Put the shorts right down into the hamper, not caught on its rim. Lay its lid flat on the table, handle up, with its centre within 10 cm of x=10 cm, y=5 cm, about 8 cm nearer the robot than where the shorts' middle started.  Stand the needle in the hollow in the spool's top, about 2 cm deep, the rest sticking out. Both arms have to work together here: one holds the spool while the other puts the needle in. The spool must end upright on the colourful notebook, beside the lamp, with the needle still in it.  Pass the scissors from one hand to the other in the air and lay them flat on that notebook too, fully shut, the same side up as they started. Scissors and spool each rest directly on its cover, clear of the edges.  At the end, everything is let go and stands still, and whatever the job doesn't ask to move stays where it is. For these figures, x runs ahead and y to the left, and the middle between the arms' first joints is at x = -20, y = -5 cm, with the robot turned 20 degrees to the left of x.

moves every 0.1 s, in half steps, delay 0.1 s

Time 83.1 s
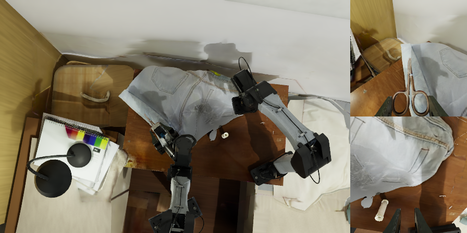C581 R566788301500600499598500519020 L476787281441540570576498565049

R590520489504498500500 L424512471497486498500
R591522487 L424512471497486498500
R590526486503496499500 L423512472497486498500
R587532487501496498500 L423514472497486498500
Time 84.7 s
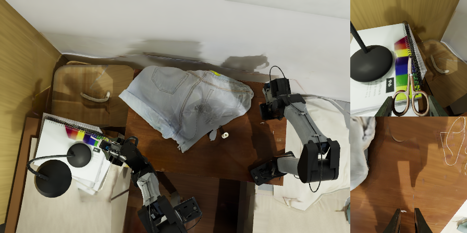C581 R595807298500600501599500515020 L427793265420546539543499590049

L470500502500498500500
L473500502500498500500
L476498504
L477500502500498500500
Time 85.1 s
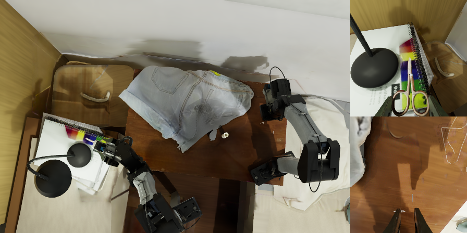C581 R595807298500600500599500515020 L422793264419546536540499592049

L477500502
L477500502500498500500
L485500502
L491502504
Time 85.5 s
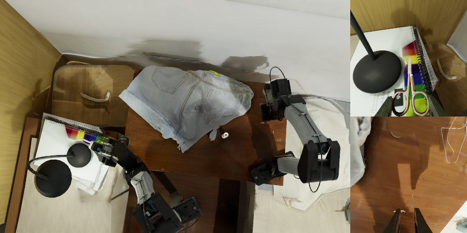C581 R595807298500600501599500515020 L420793263418546535538499592049

L492502505
L492502505
L492502505
L493502503
L496502502
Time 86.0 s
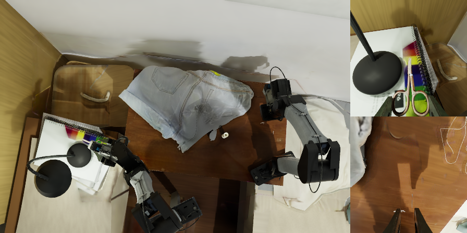C581 R595807298500600501599500515020 L419793264418546534538499592049

hold
hold
hold
hold
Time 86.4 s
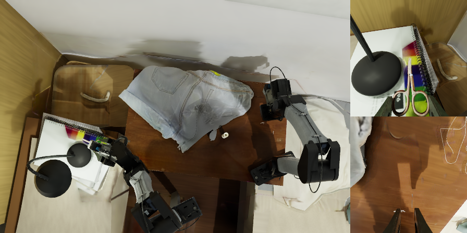C581 R595807298500600501599500515020 L419794264419546535539499592049

hold
R504512500 L492510502
R509522501 L485518502
R512528496 L485524502
R509526494 L490518501
R505526492494500498500 L493512503
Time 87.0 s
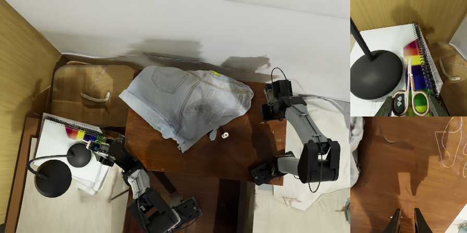C581 R597809299499600504599500514020 L416797264418547534538499592049

R503526492494498498500 L493510503
R503526492494500498500 L493512503
R502520494494500498500 L497514501
R503516492494500498500 L499516502
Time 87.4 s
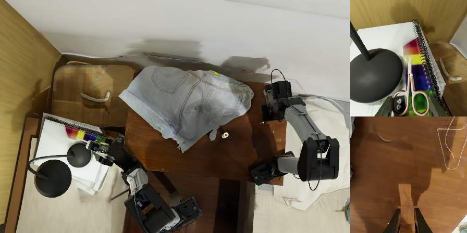C581 R597812299499600504599500514020 L415799264419547534539499592049

R502512494494500498500 L500510500
R502510494494498498500 L501508498
R502510494494498498500
R502510494494500498500
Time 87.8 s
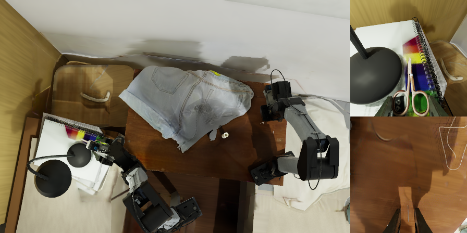C581 R597812299499600503599500514020 L415801264419547535539499592049

R502508497
R501504498
L502502497
L502504497
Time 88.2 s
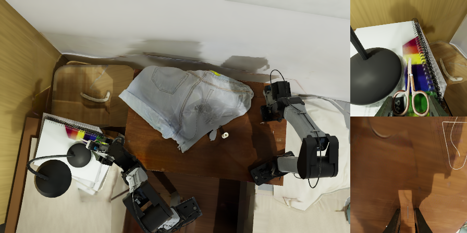C581 R597813298500600502599500514020 L415801264418546535539499592049

L504504498
L504504498
L504504498
L504504498
L504504498
L504504498
L502504497
L502504497
L502504497
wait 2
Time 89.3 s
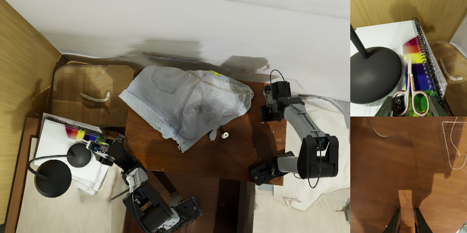C581 R597813298500600502599500514020 L415801264418546535539499592049

hold
hold
R501502498498498499495 L500498500500500500514
R501502498498500499495 L500498500500500500512
R501502498498500499492 L500498500500500500506
